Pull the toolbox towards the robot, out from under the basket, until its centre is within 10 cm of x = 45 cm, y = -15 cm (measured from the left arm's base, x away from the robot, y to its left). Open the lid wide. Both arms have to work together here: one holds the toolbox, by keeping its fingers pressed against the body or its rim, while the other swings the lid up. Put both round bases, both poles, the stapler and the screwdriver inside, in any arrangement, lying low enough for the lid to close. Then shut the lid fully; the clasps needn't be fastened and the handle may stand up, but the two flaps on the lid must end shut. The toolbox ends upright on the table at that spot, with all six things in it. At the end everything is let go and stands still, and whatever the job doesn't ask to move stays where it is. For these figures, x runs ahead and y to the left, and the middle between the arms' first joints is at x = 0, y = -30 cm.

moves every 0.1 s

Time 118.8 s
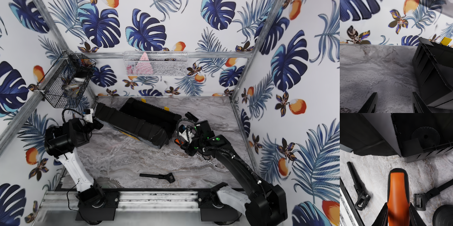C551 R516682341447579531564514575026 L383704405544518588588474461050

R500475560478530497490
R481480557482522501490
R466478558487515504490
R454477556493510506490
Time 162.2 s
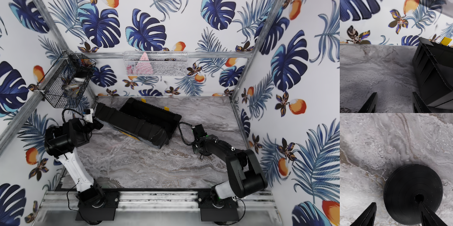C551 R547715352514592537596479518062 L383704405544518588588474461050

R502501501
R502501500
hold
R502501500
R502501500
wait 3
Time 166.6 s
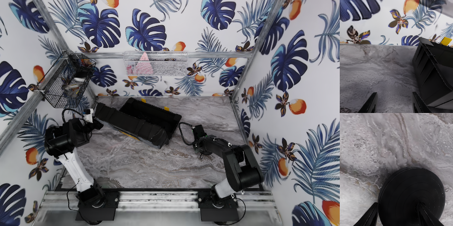C551 R549719355517591537595475517056 L383704405544518588588474461050

R498500498
R497500499
R498500499
R497500499
R497500499
R497500499
R497500499
R497500499
R498500499
hold
R500488491495499501490
R501476483491499500490
R493453490493495502490
R487434503499492504490
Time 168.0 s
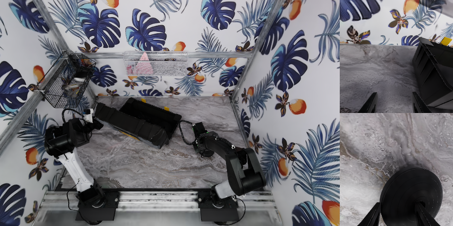C551 R547712351512595529596481522050 L383704405544518588588474461050

R469428518503484509481
R454431525504476513481
R440444525503469515481
R432455523502464516490
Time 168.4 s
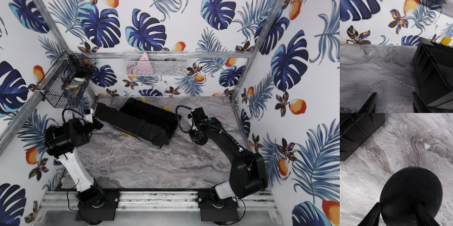C551 R533690359491594533591494540050 L383704405544518588588474461050

R428462522502461518490
R426461522504459520490
R424455525508459523490
R422450527511459525490
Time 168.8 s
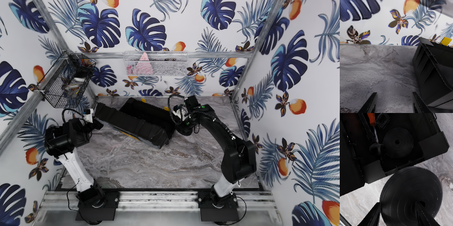C551 R512679367461589524571512570050 L383704405544518588588474461050

R420455527511461527490
R418462526511462529490
R420480521506466525490
R422494516503470521490
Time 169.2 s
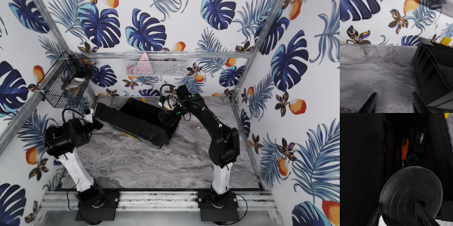C551 R493672375437577512544521587050 L383704405544518588588474461050

R433513514500479509490
R443527513499487498490
R477525513501499483490
R507519515505510472490
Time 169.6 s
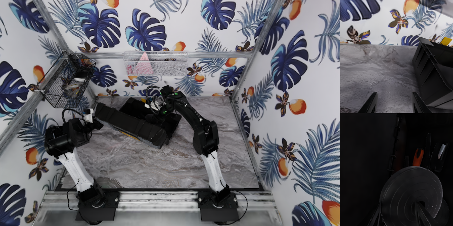C551 R474681379438579498530526592050 L383704405544518588588474461050

R528510519510516469490
R534504525514519471490
R526523525513516477490
R517541522510512482490
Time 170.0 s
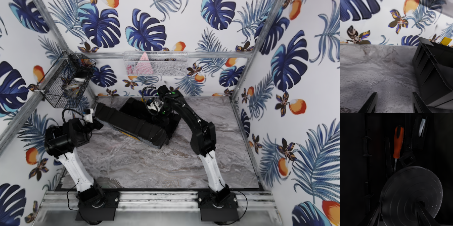C551 R482686382462592510548510587050 L383704405544518588588474461050

R508551515507507488490
R500546513508504494490
R496534512509502498490
R495526512509501500490
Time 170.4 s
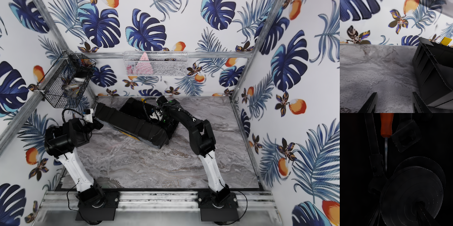C551 R486704381473596508552508585050 L383704405544518588588474461050

R494509514509500501490
R495506510507500501490
R496504506504500501490
R496504505504500500490
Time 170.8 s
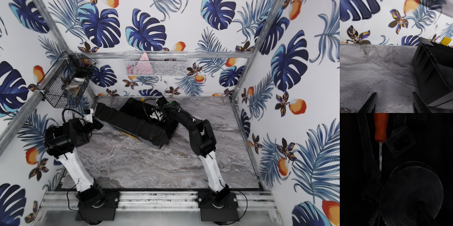C551 R485705383473595512553504585049 L383704405544518588588474461050

R496503504503499500490
R496503503
R496503503
R497503503
R497502503
R496503503
R496503503
R497503503
R497503503
R496503503
R496502503503499500514
R497502503503499500512
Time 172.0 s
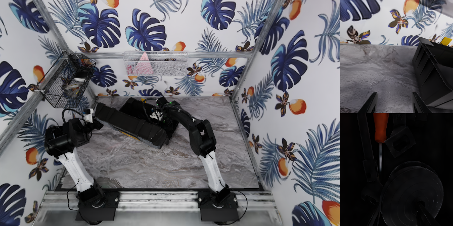C551 R485705383473595512553504585056 L383704405544518588588474461050

R497502502502499500509
R498502501
R499498499501499499500
R501494498
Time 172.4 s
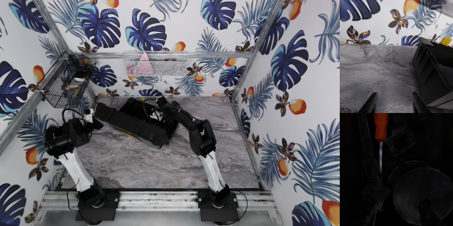C551 R486706382473596511553505585060 L383704405544518588588474461050

R502485498
R501475500
R498458505506500505500
R496446509509500509500
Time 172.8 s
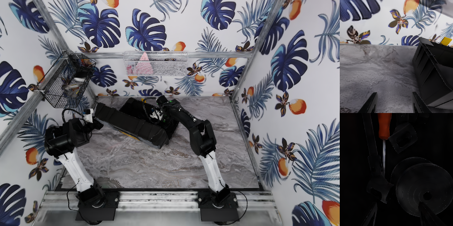C551 R486703381474596509553506585060 L383704405544518588588474461050

R505433505513502514500
R514422502516504518500
R526424496519505520500
R529432493521506521500
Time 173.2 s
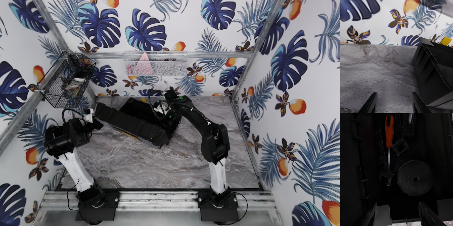C551 R491684378462591518554506584060 L383704405544518588588474461050

R527448488522505520532
R523458486524503520532
R519464485527502520517
R517463485529502520500
